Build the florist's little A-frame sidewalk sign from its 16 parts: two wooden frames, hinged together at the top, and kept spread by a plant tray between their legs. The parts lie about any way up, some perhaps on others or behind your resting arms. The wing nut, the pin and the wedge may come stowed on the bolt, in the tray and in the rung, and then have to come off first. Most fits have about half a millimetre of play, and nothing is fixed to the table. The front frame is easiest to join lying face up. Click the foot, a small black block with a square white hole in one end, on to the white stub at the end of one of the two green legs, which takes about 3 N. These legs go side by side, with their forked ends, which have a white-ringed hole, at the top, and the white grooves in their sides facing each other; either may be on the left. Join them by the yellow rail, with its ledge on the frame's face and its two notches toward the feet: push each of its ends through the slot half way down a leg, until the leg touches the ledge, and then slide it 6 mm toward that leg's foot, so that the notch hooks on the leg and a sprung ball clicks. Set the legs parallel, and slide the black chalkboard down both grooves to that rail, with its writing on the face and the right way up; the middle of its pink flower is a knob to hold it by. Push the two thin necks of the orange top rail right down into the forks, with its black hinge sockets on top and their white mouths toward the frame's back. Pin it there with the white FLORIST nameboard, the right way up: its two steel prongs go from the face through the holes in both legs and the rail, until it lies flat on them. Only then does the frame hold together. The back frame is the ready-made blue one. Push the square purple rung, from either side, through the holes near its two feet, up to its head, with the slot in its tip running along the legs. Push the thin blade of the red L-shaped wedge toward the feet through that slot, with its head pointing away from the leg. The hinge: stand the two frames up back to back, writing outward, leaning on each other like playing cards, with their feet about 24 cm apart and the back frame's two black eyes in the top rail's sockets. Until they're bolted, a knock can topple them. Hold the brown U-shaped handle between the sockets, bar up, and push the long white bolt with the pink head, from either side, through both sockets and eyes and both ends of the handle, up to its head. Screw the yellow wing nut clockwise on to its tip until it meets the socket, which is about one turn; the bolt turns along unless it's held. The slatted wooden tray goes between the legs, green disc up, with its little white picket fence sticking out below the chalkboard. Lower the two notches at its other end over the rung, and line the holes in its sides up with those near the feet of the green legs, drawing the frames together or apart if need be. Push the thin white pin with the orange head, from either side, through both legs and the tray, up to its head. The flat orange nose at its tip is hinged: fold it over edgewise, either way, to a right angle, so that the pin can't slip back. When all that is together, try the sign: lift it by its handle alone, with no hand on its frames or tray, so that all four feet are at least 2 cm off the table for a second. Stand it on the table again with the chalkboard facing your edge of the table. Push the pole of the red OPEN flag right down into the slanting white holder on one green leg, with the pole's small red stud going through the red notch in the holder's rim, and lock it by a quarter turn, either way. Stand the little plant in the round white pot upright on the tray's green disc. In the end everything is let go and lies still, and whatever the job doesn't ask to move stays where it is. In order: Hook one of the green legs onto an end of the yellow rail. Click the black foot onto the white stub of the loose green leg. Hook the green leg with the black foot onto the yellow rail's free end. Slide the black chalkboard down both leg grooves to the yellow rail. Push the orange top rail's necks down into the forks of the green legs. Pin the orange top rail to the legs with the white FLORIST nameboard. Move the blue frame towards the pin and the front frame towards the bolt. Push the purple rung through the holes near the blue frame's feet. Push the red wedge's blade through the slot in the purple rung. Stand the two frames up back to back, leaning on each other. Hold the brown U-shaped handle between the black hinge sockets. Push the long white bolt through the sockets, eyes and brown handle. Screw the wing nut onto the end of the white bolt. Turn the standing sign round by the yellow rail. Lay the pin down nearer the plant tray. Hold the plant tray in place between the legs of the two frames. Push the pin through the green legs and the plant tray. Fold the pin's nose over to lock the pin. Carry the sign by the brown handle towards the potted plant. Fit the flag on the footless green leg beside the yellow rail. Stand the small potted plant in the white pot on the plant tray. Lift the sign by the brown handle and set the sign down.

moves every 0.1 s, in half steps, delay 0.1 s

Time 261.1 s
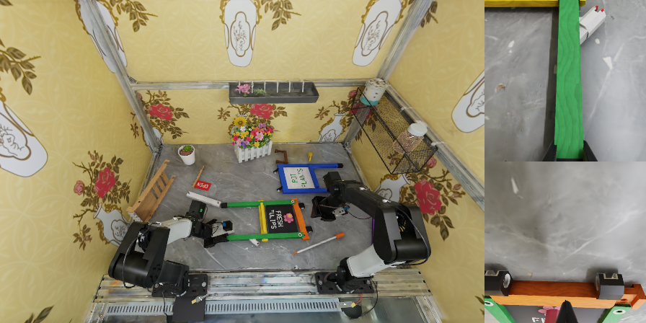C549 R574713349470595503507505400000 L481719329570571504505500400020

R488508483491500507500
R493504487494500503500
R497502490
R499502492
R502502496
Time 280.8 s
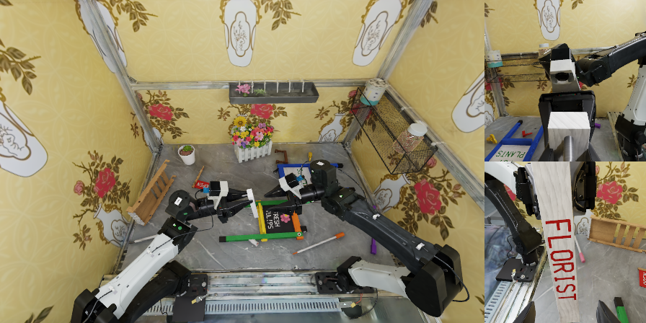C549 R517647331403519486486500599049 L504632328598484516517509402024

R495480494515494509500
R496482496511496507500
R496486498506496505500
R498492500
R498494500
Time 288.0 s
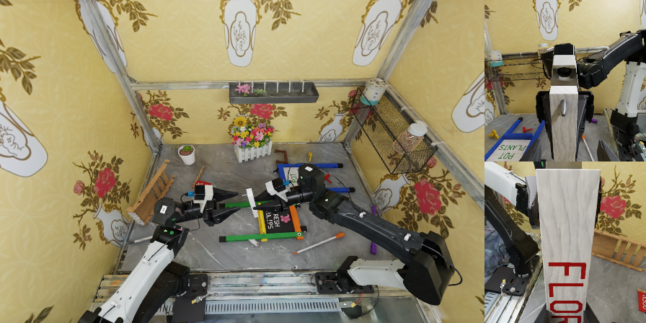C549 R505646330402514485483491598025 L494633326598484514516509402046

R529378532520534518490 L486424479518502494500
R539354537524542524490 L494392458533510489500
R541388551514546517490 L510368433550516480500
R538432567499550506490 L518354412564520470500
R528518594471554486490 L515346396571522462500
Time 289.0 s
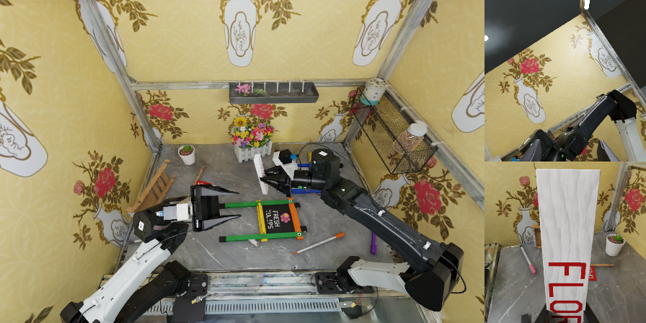C549 R513637351407524529530502595025 L495594301586453480511555417046

R563636573446556459490 L424370386548516424500
R572642566446556457490 L412378389541518422500
R587650555444558451490 L405392404529522423500
R600654545441560447490 L404404416520524428500
R613650528443560443490 L448432460496530452500
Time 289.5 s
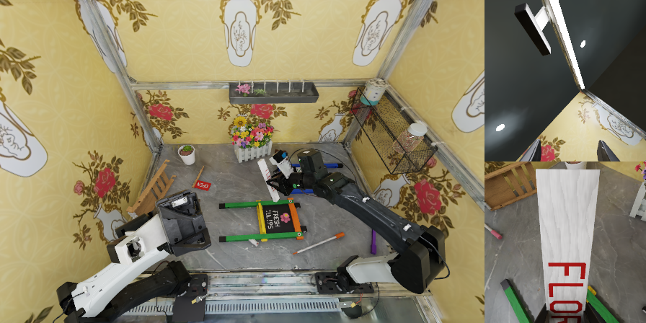C549 R524663363431560540562521576025 L482572278554431451528569433046

R622644514445560441490 L494454499476534476500
R634636494444558439490 L562482543455538510500
R641630480444558435490 L613502571441542535500
R639628460441556441490 L641522578434546550500
R632626444439556445490 L655540575429548560500
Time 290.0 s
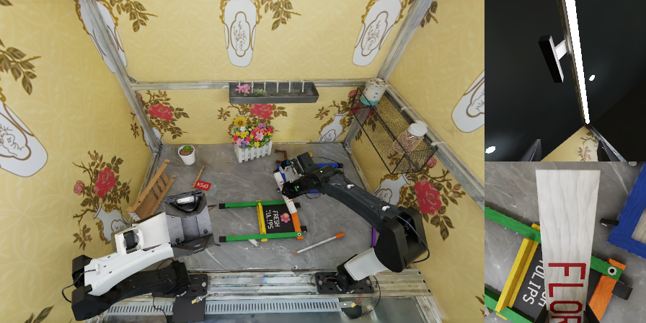C549 R544688365470590530589515543025 L486567278536420453516555418046

R616622430440556457490 L660558564429546562500
R603622417441556465490 L663570556431544564500
R574590427456540474490 L654580541435540560500
R550554448472524482490 L651588531437538560500
R529524469485512487490 L646602519439536560500
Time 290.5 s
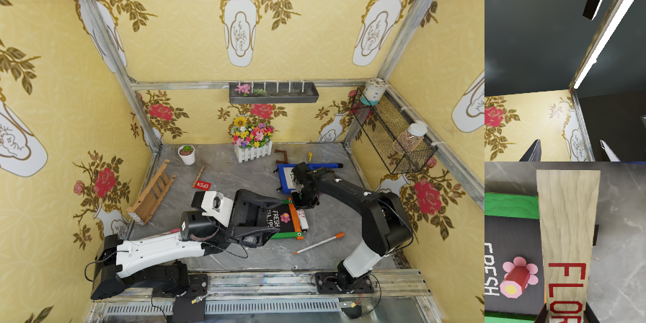C549 R560707356494600506599505511025 L516579288556422473477517404046

R526518476489506491490 L642610512441534557500
R524518476491504491490 L633620501443530555500
R524518478491502491490 L626624491445526555500
R520514480491502491490 L615632482447524555500
R515508487494500495490 L606634477448520553500
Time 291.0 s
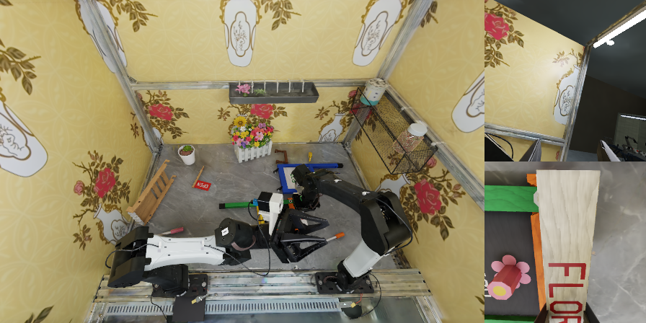C549 R561708355496600504600503507025 L539599289577438484461475411046

R509504491 L596640470452518552500
R505504494 L589646464454516552500
R501504494 L579650459456514552500
R500504496 L570650454458510550500
L558654451462508549500
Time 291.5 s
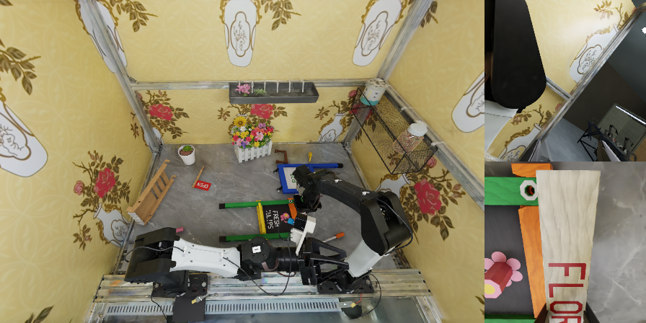C549 R563709353499600501600501506025 L559630282594466490469435430046

L550656448464506549500
L538658447466504549500
L529658445468502549500
L515660442470498549500
L507660443472496549500
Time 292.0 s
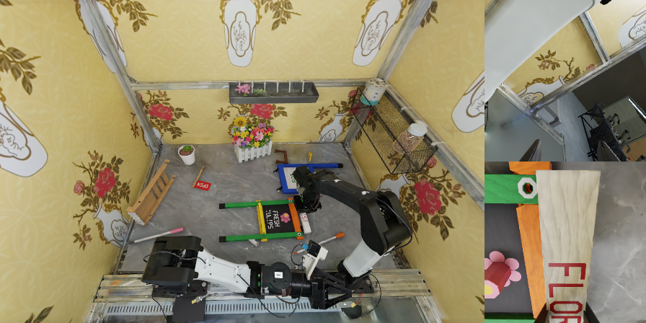C549 R563709353499600501600501506025 L566657273599494491490417445046

L497660448476494548500
L490658457478492546500
L486638495478488544500
L484618529478484542500
L483584582475478538500
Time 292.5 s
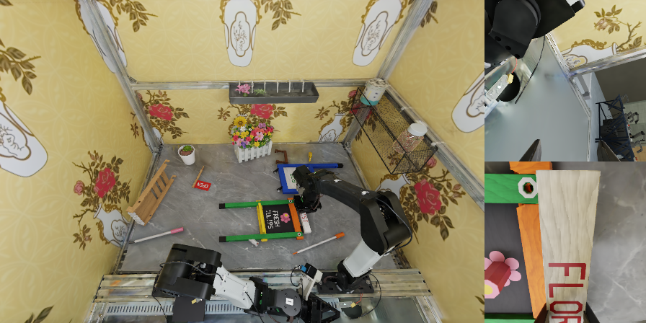C549 R563709353499600501600501507025 L564690264596528493522412459046

L483564622473474534500
L470556643469472535500
L460542638465476533500
L446528623460478530500
L438520614456478528500
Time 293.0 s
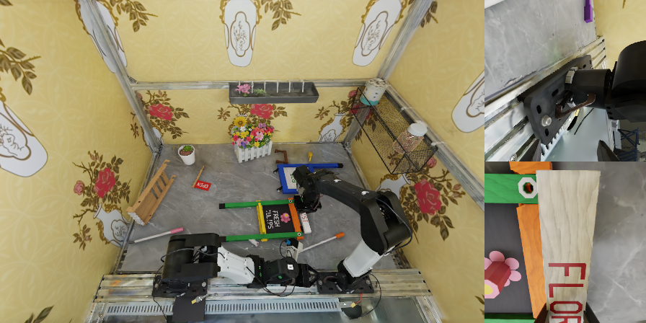C549 R563709353499600501600501507025 L560702289588548507548415479046

L430522598456478526500
L427526585456478524500
L449518541467488517500
L474510504479498510500
L494502480488506503500
